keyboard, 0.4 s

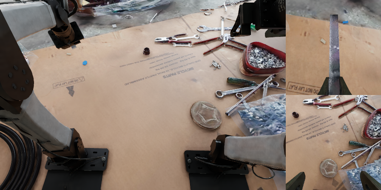R 284 242 342, -1 88 48, 100 1 1, 92. L -295 406 511, -26 80 55, 86 -7 50, 18. Camera 549, 0 85 53, 100 0 0

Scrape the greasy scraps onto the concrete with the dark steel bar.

L> d7 f7 s58 i1 e5 j1 x18
